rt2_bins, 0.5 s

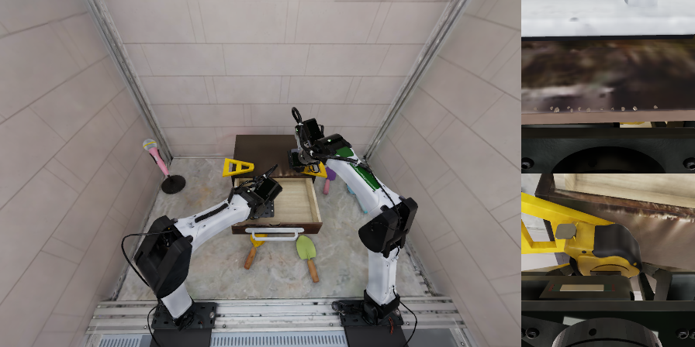R 488 -104 253, 59 9 -80, -15 99 -1, 68. L 338 70 132, 49 2 -87, 1 100 2, 85. Camera -51 60 811, 64 -1 -77, -1 -100 0

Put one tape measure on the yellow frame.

0 128 127 128 128 128 128 178 128 128 128 128 127 127 18
